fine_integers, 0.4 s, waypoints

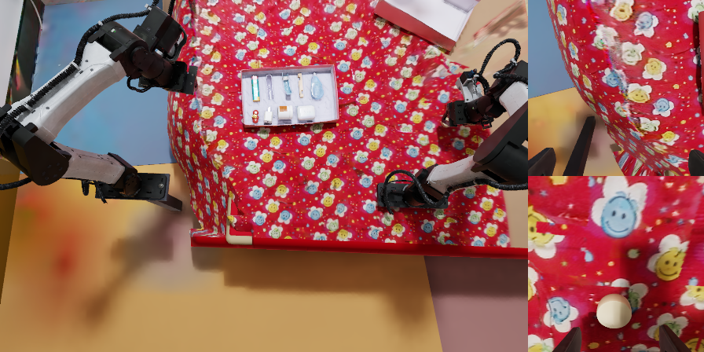R 234 -541 40, 18 0 -98, 9 -100 2, 58. L 242 254 184, 24 -10 -97, -15 -99 6, 93. Camera -161 10 917, 22 1 -98, 4 -100 -1
23446,-54106,3978,31142,1492,2806,5763,24236,25427,18363,30284,-2185,3828,9315

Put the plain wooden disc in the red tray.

23442,-53752,1449,31768,1315,1536,5794,24213,25440,18369,30292,-2188,3814,9399
